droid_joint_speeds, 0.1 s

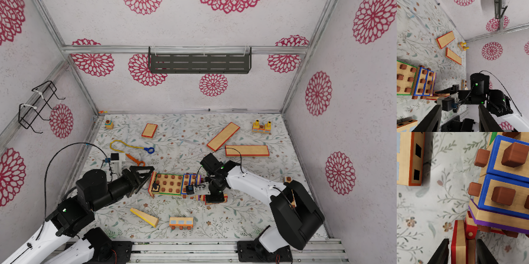R joints 39 87 52 -45 -15 -57, 192 -93 60, -1 31 -95, 99 13 3, 35. L joints -38 36 38 -21 8 -72, 200 114 268, 66 -69 -32, 0 -42 91, 45. Camera -130 -65 890, 63 1 -77, 0 -100 -1

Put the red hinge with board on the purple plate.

[0.01, -0.02, -0.01, 0.01, 0.01, 0.03, 0.61, 0.00, 0.00, 0.00, 0.00, 0.00, 0.00, 0.50]
